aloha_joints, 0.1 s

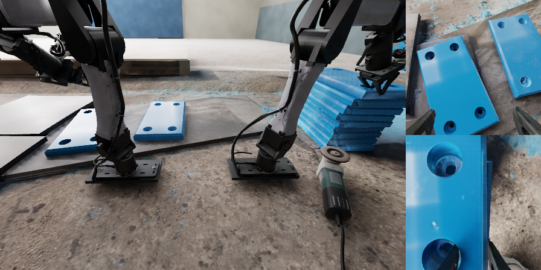R joints -67 97 99 -63 11 18, 132 -620 241, 2 -50 -86, -100 -4 0, 32. L joints 67 80 78 -79 43 74, 205 422 239, 67 -14 -73, -19 -98 2, 91. Camera -416 4 419, 84 -4 -54, -4 -100 1
[1.172, 1.400, 1.368, -1.372, 0.748, 1.292, 0.99, -1.176, 1.696, 1.722, -1.104, 0.184, 0.315, 0.35]

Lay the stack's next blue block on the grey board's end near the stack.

[1.172, 1.400, 1.368, -1.372, 0.748, 1.292, 1.00, -1.184, 1.640, 1.696, -1.142, 0.100, 0.181, 0.00]
